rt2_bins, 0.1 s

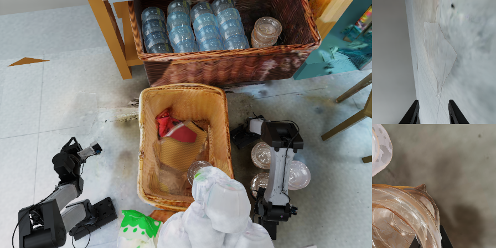R -290 -261 59, 9 -32 -94, -69 67 -29, 19. L 308 335 89, 90 -19 -40, -39 8 -92, 40. Camera -210 61 1079, 33 -18 -92, -48 -88 0

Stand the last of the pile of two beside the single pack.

0 128 128 128 128 128 128 255 128 128 128 128 128 128 148
